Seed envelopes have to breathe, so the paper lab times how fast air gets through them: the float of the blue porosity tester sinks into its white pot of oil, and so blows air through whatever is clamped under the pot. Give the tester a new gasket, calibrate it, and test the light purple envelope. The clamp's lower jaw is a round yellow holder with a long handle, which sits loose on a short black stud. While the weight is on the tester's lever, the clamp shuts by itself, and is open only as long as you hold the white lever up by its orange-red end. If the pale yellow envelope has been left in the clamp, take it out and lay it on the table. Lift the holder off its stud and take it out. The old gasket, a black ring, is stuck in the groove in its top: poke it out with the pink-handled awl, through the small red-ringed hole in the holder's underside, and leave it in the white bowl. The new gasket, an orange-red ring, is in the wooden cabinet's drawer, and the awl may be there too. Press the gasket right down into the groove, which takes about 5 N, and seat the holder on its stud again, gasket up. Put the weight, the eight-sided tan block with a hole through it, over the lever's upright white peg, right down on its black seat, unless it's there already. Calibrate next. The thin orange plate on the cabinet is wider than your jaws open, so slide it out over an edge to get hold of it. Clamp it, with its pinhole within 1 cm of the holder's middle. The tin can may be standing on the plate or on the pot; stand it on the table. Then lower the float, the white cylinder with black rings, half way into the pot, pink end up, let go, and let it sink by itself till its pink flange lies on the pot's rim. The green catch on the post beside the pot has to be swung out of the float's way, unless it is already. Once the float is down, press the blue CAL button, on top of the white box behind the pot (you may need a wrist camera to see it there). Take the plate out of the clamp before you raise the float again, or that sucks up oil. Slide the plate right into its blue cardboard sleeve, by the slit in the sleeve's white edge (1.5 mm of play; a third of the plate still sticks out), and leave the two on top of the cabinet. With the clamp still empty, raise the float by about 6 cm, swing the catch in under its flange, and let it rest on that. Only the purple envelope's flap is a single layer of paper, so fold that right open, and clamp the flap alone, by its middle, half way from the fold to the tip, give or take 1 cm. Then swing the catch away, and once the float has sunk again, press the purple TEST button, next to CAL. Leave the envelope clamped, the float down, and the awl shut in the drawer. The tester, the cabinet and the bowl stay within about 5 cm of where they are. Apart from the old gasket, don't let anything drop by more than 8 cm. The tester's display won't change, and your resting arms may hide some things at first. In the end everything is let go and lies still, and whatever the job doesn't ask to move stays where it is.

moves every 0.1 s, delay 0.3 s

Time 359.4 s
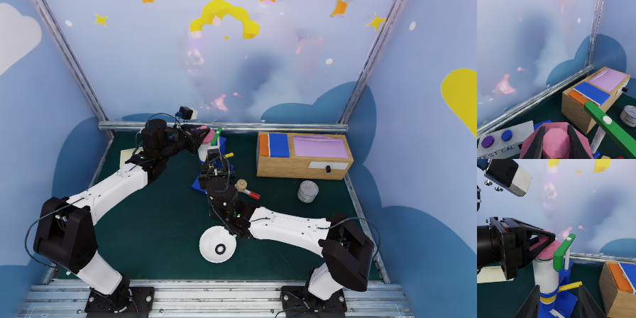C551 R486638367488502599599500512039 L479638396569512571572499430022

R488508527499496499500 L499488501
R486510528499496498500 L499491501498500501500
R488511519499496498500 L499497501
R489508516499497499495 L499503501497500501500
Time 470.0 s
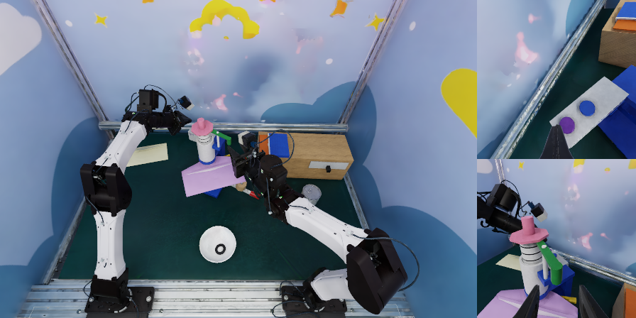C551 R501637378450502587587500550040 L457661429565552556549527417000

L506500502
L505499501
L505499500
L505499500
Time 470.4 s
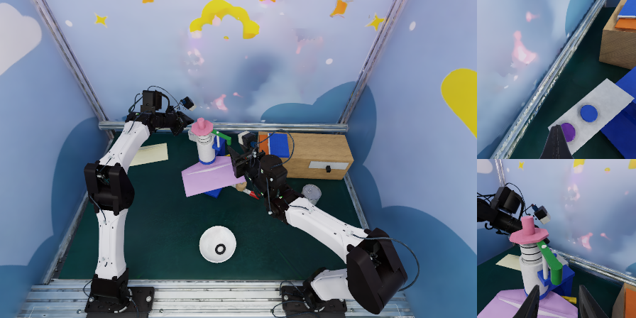C551 R501637378450502587587500550040 L459663431565552555549527417000

L505499500
L504500500
L503500500
L502501500
hold
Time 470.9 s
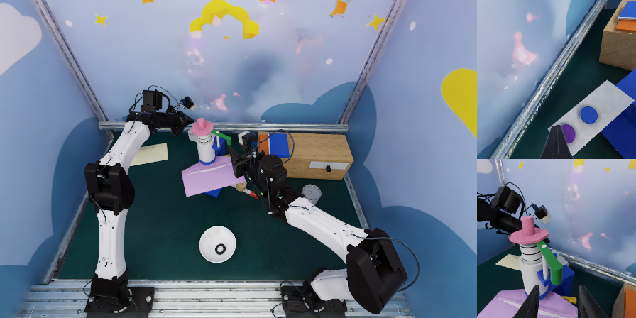C551 R501637378450502587587500550040 L460662431565552556550526417000

hold
hold
hold
R496501506500499500500
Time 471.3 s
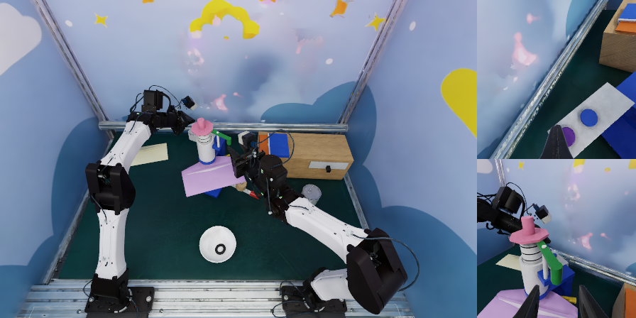C551 R501637378450502587587500550040 L460663431565551556550526417000

R491501512
R487501517500498500494
R483499520500497501494
R485494521501498502494
R488492523502500502500
R489491514503503502500
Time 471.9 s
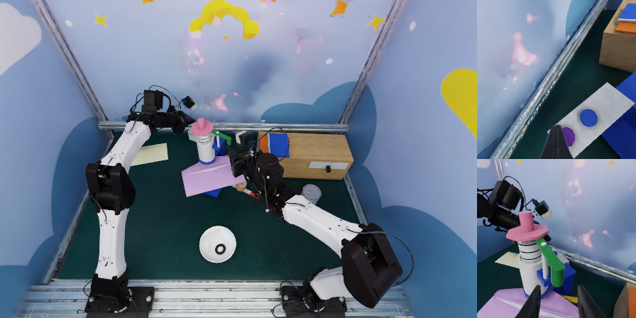C551 R499640380450505586586500550036 L460663431565551556550526417000

R489492505503505502500
R490491498503506502500
R489490497503507502500
R492491498503508502500
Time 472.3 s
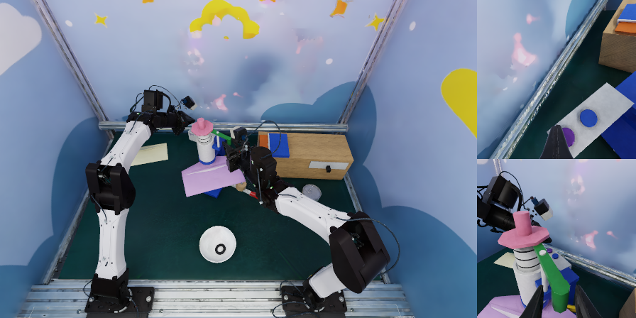C551 R496641385450506586587500550032 L460663431566551555550525417000

R492491499503508502500
R491491499503508503500
R490490499503507503500
R488490499503507503500
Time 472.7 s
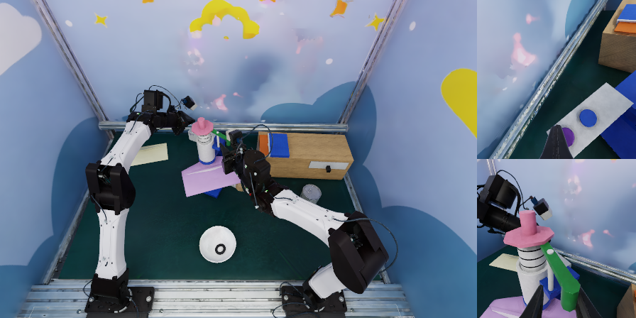C551 R494641383455505589589499545032 L460663431566551555550525417000

R487490498502507502500
R486490498502506502500
R484491498502506502500
R484491498502505503500
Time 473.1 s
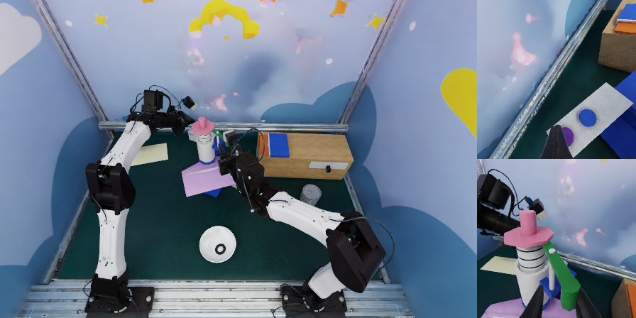C551 R493641382464505593593499536032 L460663431566551555550525417000

R484492499502506502500
R485494500502506502500
R485494500502507502500
R486495501502508502500
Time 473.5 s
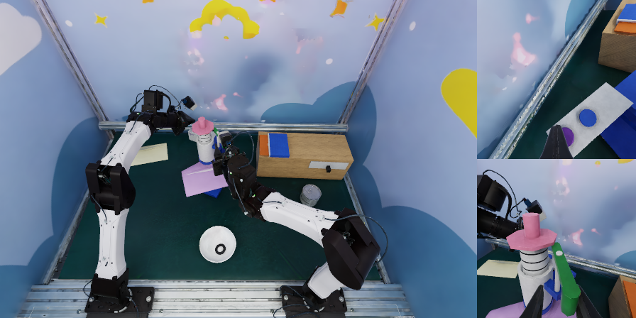C551 R490640381470505595595498530032 L460663431566551555550525417000

R488496503501509502500
R486497503501508501500
R484498503501507501500
R488496503501505502500
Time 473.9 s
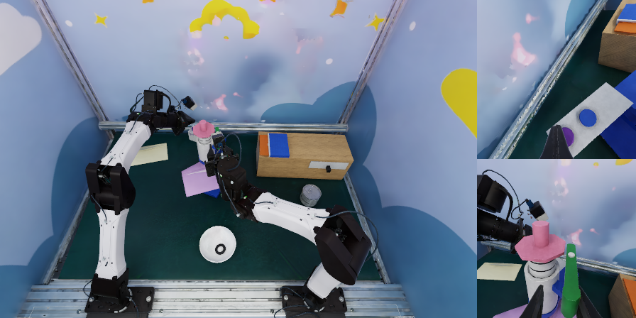C551 R486640380475504597597498525032 L460663431566551555550525417000

R493493503502503503500
R496493503502502503507
R496493502502501503507
R496493502502501503505
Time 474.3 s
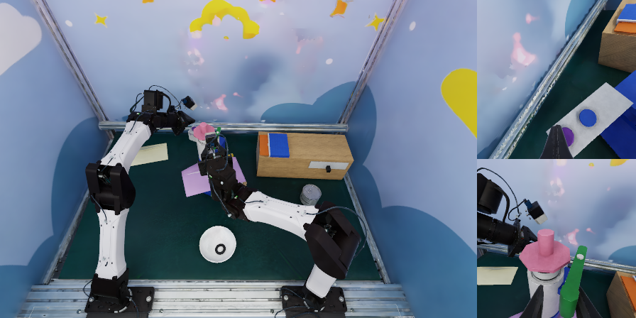C551 R483640381482504598598497518032 L460663431566551555550525417000

R496495502
R496495502
R496495502
R500496490
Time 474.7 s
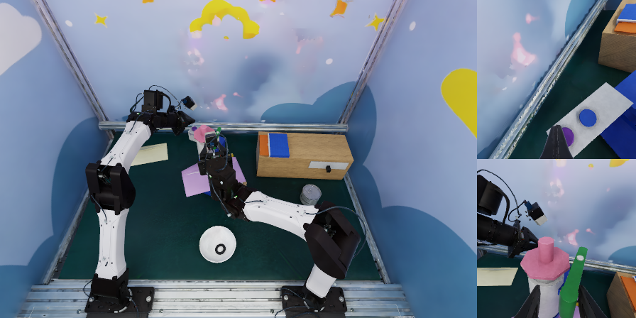C551 R483640381483504598598498518039 L460663431566551555550525417000

R504498479
R507498473501501501500
R509498478
R511495482
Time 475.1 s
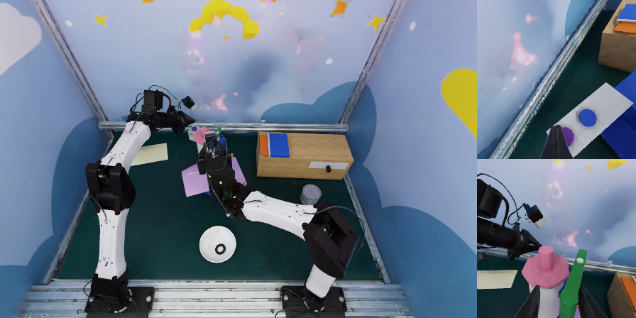C551 R483639380484502599599499516039 L460663431566551555550525417000

R511497484
R509500483500500500500
R507500484
R508499486
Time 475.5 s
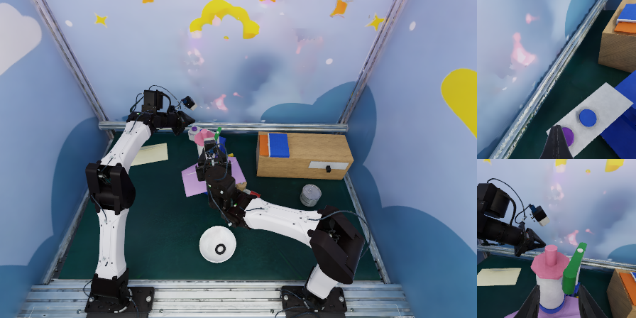C551 R483638374483501599599500517039 L460663431566551555550525417000

R508500487
R507501488
R505501493
R504500498
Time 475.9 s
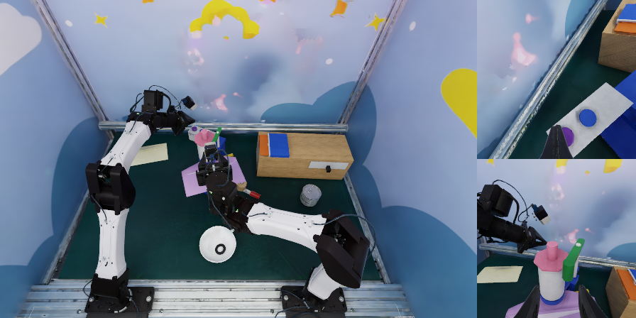C551 R483638370483501599599500517039 L460663431566551555550525417000

R504500499
R504500499
R504500499
R504500499
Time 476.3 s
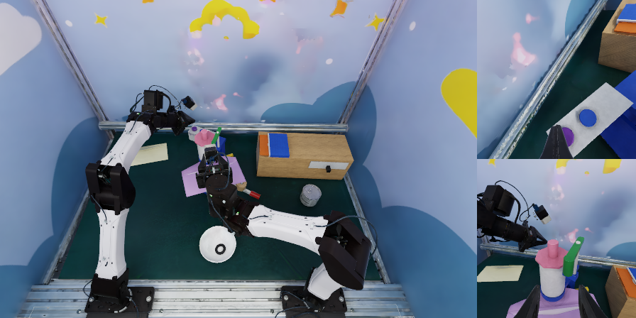C551 R483638368483501599599500517039 L460663431566551555550525417000

R504500499
R504500499
R504500499
R504501499
R503502500
R501503500
R500503500
R500502500
hold
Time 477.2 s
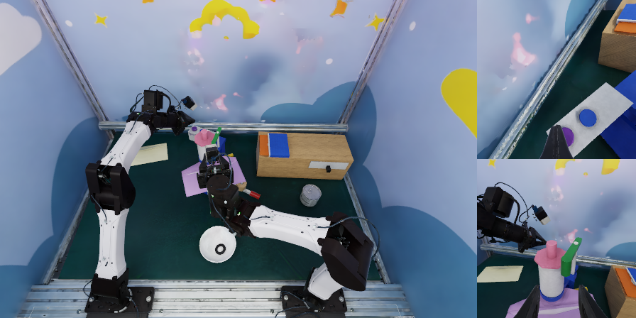C551 R484637368483501599599500517039 L460663431566551555550525417000

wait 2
R514499496499499499500 L500504500
R528498491 L500507500
R530496491499498499500 L500509500
R532492491499498501500 L500512499
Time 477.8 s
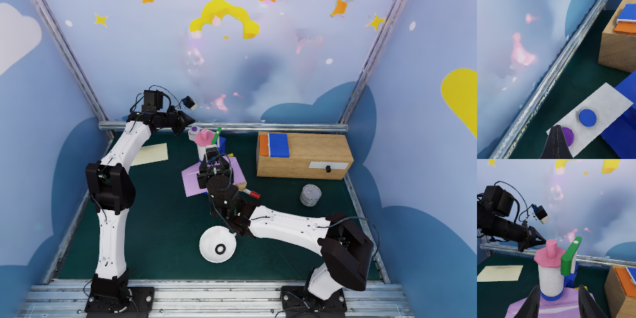C551 R484638368483501599599500517039 L460663431566551555550525417000

R531495491498496500500 L500511499
R525502492497496498500 L500508500
R527502491497496499506 L500505500
R528502490497495499506 L500504500
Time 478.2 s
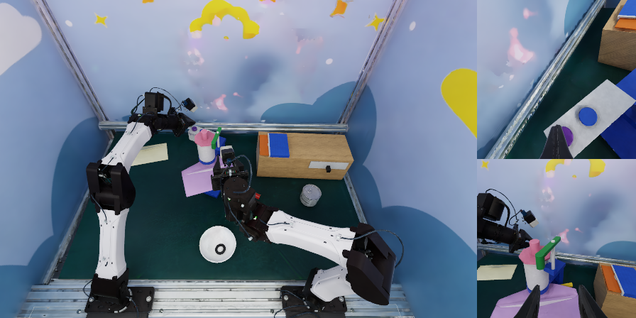C551 R496635364484501599599500516039 L460666431566552554550524417000

R524505492497495499500 L500504499
R527502491497495500500 L500502499
R527502491496495500500 L499504498
R520506493496495499500 L498506496
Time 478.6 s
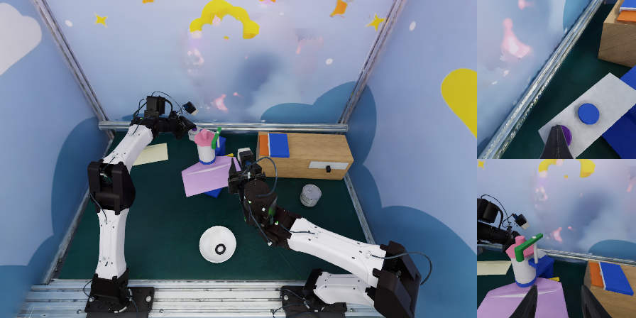C551 R508634361483502599599499517045 L460670431566552554550524417000

R519505492496495499500 L498506495
R515507493496494498500 L498507495
R516509494496495498500 L497508494
R514506494496495499505 L497510494
